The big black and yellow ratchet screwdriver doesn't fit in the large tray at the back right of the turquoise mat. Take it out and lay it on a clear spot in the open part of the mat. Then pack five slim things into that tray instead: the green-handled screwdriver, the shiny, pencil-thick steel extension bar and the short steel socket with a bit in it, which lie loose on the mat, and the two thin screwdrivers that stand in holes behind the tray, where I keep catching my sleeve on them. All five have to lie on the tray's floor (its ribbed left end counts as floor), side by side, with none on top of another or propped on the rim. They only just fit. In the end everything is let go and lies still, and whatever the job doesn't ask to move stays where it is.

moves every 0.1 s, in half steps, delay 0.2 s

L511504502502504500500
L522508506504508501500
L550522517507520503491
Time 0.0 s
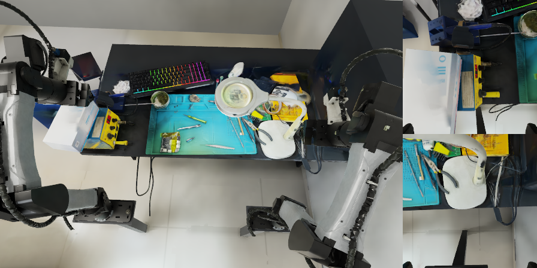C562 R584636326502589546600501494093 L408634354500587550600503495093

L575532530511530504491
L598540544517540505486
L608544555522546506491
L616544563525548505488
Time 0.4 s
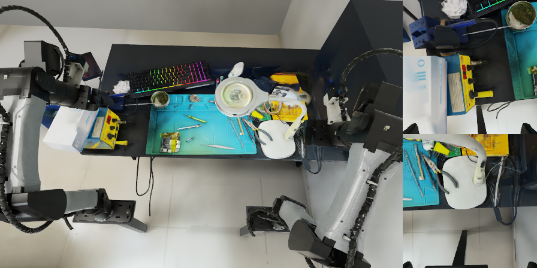C562 R584636326502589546600501494093 L417640355505588548598503483083

L619540569529550505492
L622538572531550504489
L624542574529552503492
L628546573527552503490
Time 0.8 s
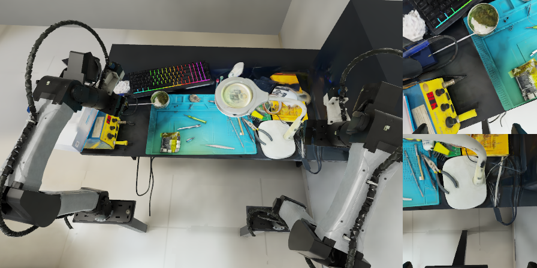C562 R584636326502589546600501494093 L435650360517585549590507457068

L630546573527554503493
L636546570529556501492
L639544567529558501495
L640544563528558499493
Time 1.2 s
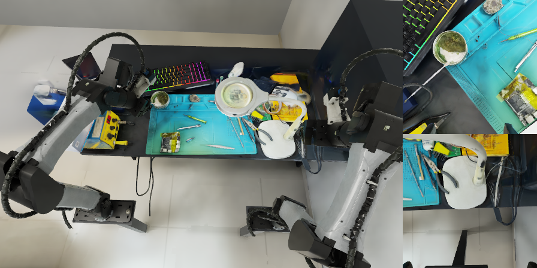C562 R584636326502589546600501494093 L455660369527582549574514435056

L642544562526558499495
L642540562526560497494
L647530564528560497500
L647524564529562494495
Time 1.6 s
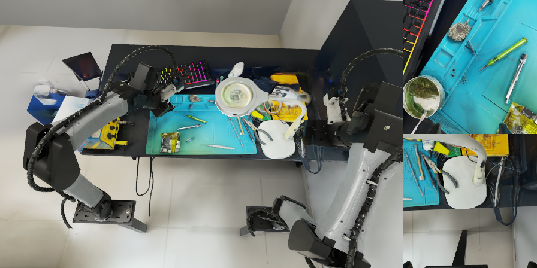C562 R584636326502589546600501494093 L474673376538581545552521417048

L645524558529562494500
L640526553528560495500
L635530547524558495500
L628530541522556496500
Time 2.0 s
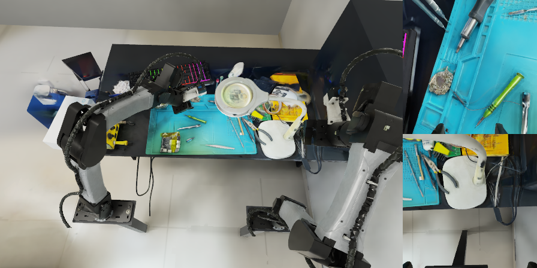C562 R584636326502589546600501494093 L494682385549578539527529408043

L621532536520554498500
L607530526516550499500
L593530519512544500500
L571528507506536501500
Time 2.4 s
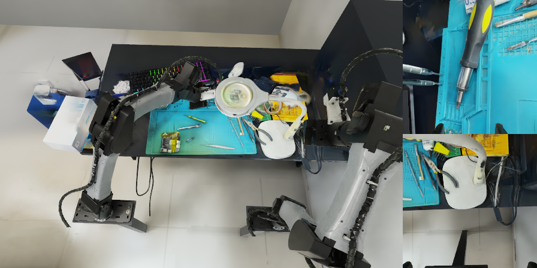C562 R584636326502589546600501494093 L513689393557575533503538408043

L555528500504530501500
L535524493500524502500
L527520491498518500500
L518514488496512501500
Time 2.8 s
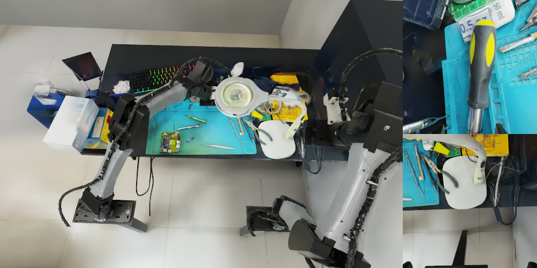C562 R584636326502589546600501494093 L523692397562573528488544411043

L514512489496510499500
L512510488496508499500
L512512488496508499500
L512512490496506499500
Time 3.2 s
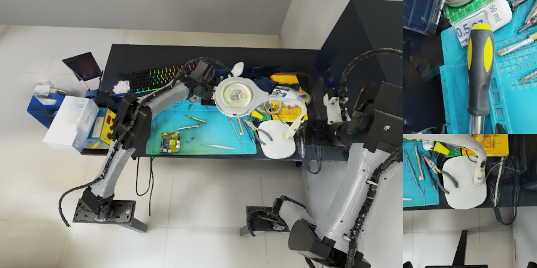C562 R584636326502589546600501494093 L525693397562574526484544412043

L512510490495506497500
L511510492497504496500
L507506493
L504502497
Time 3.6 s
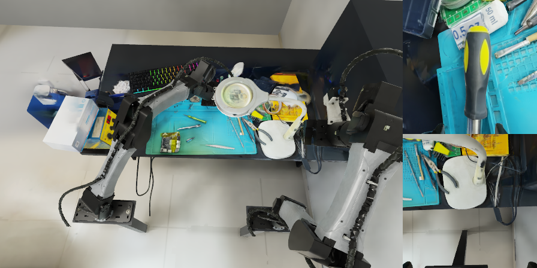C562 R584636326502589546600501494093 L525693397562574525483544412043

hold
hold
L500504502
L498504502
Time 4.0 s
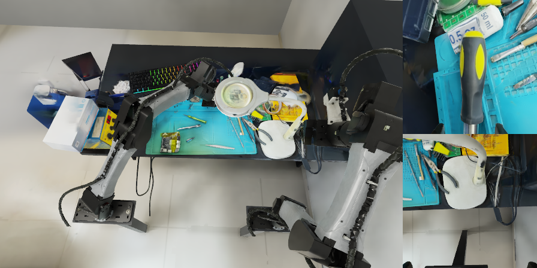C562 R584636326502589546600501494093 L526694396563574523482543411043

hold
hold
hold
hold
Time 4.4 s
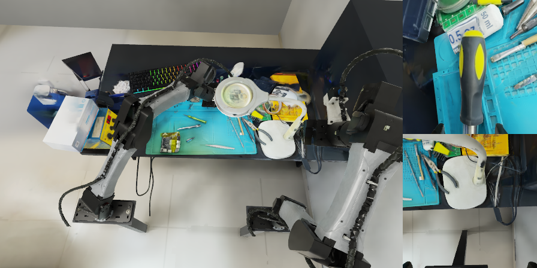C562 R584636326502589546600501494093 L526694396564574523482543412042

L505506503498502502500
L513514504
L522526506498504502500
L527534503498506502500
L529532501498506502500
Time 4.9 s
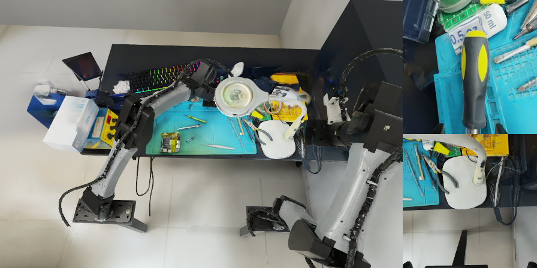C562 R584636326502589546600501494093 L527696397564573524482544412042

L529526501
L522514500
L516506501
L508502498
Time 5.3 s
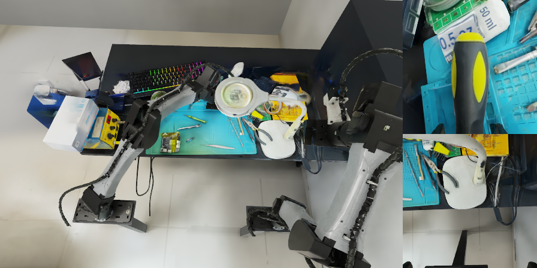C562 R584636326502589546600501494093 L532702398564574522481543412042

L504502497
L501502496498502502494
L501502496498502502494
L501502496498502502488
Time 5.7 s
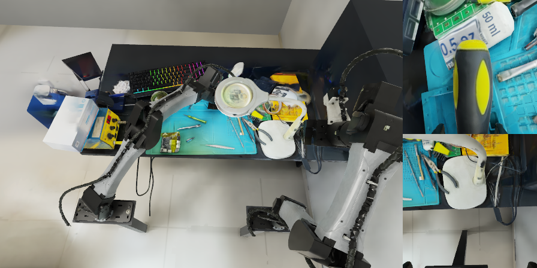C562 R584636326502589546600501494093 L533702398564573522480544412041

L501500496498502502488
L502500498498502502488
L500498500500500500488
L501480504504500497488
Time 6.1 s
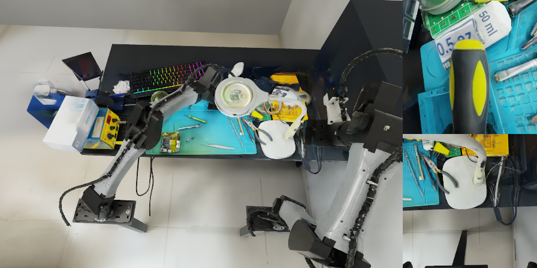C562 R584636326502589546600501494093 L533703398564574521480543412026

L503460504505500495494
L503440506509500492494
L505418507512500490494
L506408509514500489504
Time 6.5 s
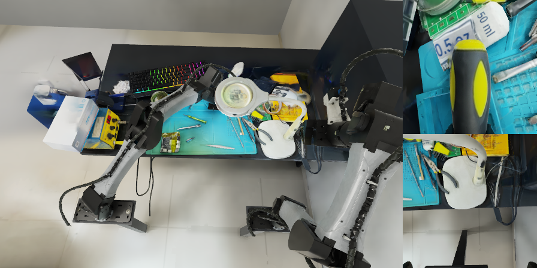C562 R584636326502589546600501494093 L533703398564574520479542412024

L506398509514500487500
L506378509517498484500
L506360509519498482500
L499354496515494483500
L491360483507490484500
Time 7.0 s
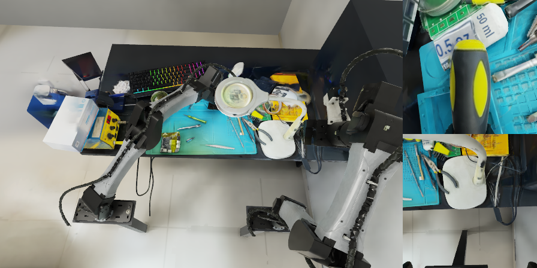C562 R584636326502589546600501494093 L533701397564574521479542412024

L475386452492480489500
L463408432478470494500
L448442410467462498500
L445460403461456499500
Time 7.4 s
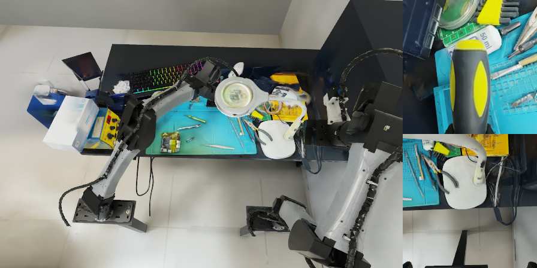C562 R584636326502589546600501494093 L530692392564574521483539410024

L444490407458456502500
L448508420460456504500
L464520450470464504500
L476524470478472504500
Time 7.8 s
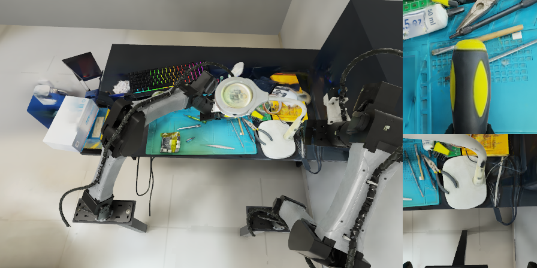C562 R584636326502589546600501494093 L521695374555583512497516401024

L490514492490482500500
L496514501494488501500
L496516503498492500500
L498518502498494502500
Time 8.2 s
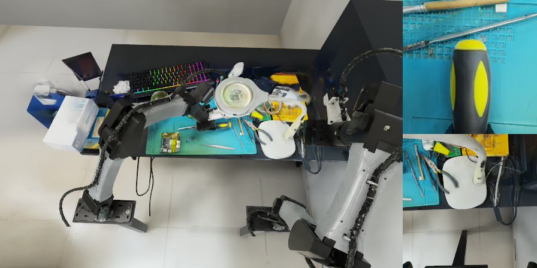C562 R584636326502589546600501494093 L516702368549587506509502400024

L499510504
L499502506
L501500506
L501500506
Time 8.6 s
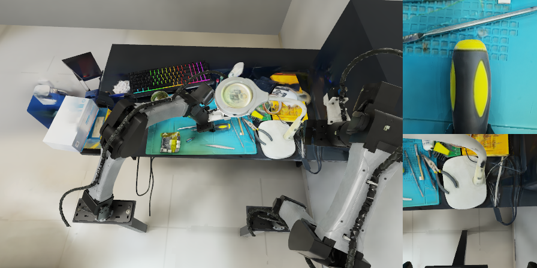C562 R584636326502589546600501494093 L516704367548588505510500400024

L501500506
L501500506
L501500504502498500519
L501500504502498498519
L498502502502498498512
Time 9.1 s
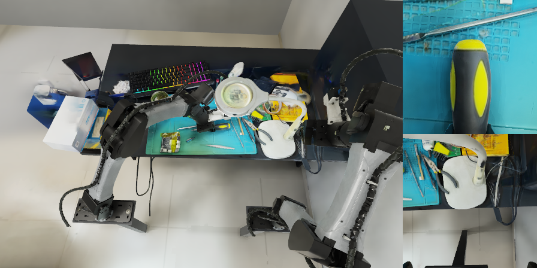C562 R584636326502589546600501494093 L516704368548587505511500401027

L496504499
L493502497
L496496499
L498494500
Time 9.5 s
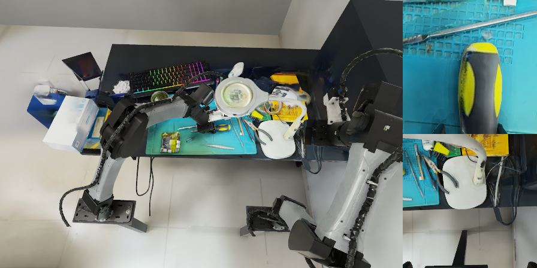C562 R584636326502589546600501494093 L516705368549587506512501401042

L498494500
L498494500
L498494500
L498494500
L498494500
L498494500
L498494498
L500496498
L502478500504502497500
L503458504505502495500
L505438507509500492500
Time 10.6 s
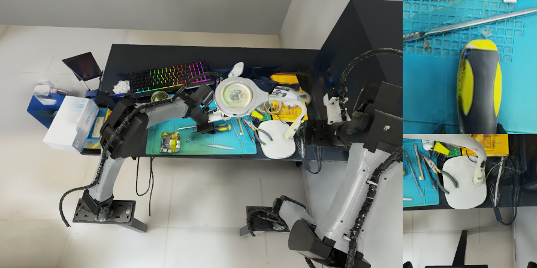C562 R584636326502589546600501494093 L516705368549587506512501401042

L507426507512500490500
L507432507512502490500
L505444507509502492500
L505458505507500493500
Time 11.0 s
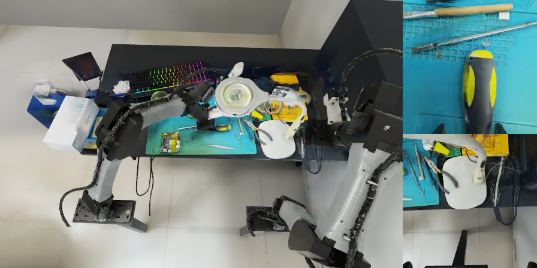C562 R584636326502589546600501494093 L517699368551585509512503401042

L505466503505502495500
L502470520506502487500
L501470538506500478500
L500478573507500460494
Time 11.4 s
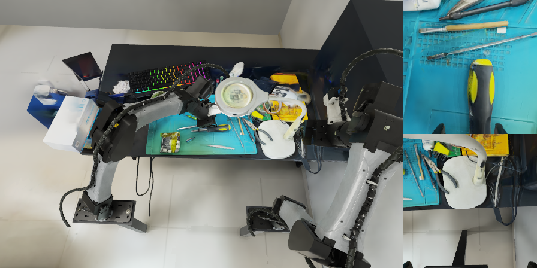C562 R584636326502589546600501494093 L517692369554583512512507401042

L494484609508500444494
L492488638509502429488
L498498651509504419488
L508512637507508421490
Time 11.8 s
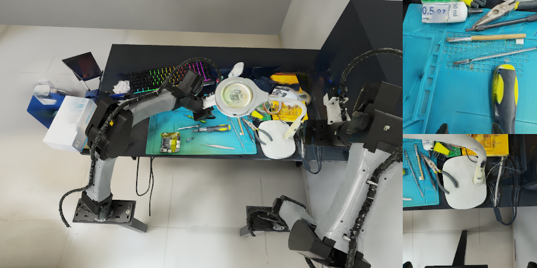C562 R584636326502589546600501494093 L514689380567572516517507402035

L513508622506510424495
L520482596510512435500
L521460577515512442500
L518458552514510457500
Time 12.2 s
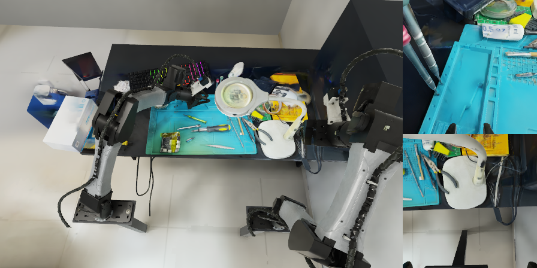C562 R584636326502589546600501494093 L510695399584550519522500402023

L513470536512508467500
L508488521506508480500
L505500513504506487500
L500508510502504491500
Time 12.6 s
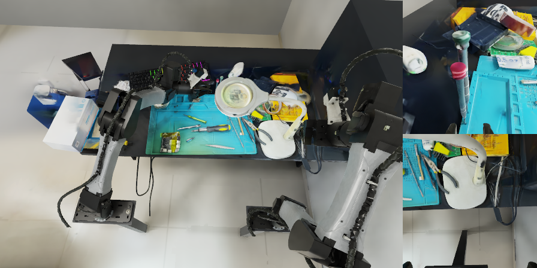C562 R584636326502589546600501494093 L513690409594528519520500402023

L498512511503502493500
L498516511
L498520511
L498520509
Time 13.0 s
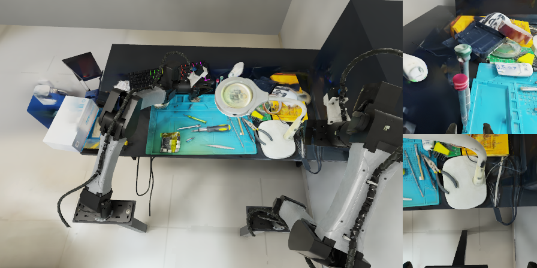C562 R584636326502589546600501494093 L513688409595525519519500402023

L497510507
hold
L502490502
L502492502
